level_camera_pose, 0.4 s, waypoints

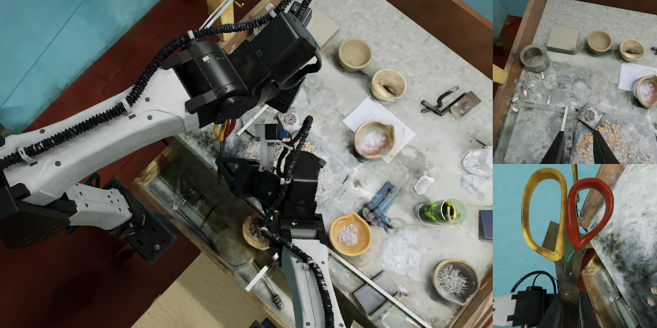R -36 618 146, -77 35 53, 50 85 17, 16. L 70 509 279, 38 76 52, 84 -5 -53, 27. Camera 740, 2 97 22, 100 -2 0
R491655287423535553550585517016 L518627320538576552584495447027

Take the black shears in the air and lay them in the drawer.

R480665279426552543566570529000 L512638326507580559580531449027
